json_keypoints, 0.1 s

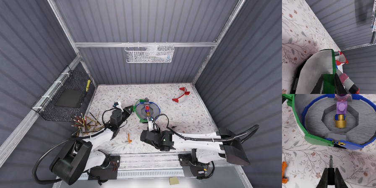R 189 -5 112, 72 18 -67, 20 -98 -5, 12. L 342 129 146, 84 -49 -24, 0 -44 90, 16. Camera -59 56 792, 64 -1 -77, -2 -100 -1
{"right": {"points": [102.9, -26.0, 192.6, 186.3, 10.7, 113.0, 192.5, -20.4, 111.5]}, "left": {"points": [241.5, 187.4, 174.3, 342.0, 120.8, 161.6, 342.1, 136.4, 129.7]}}

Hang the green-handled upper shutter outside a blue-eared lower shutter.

{"right": {"points": [99.6, -12.3, 183.8, 195.8, 9.9, 114.9, 197.1, -10.0, 113.2]}, "left": {"points": [241.3, 187.3, 174.3, 341.9, 124.2, 154.5, 341.9, 132.9, 136.5]}}
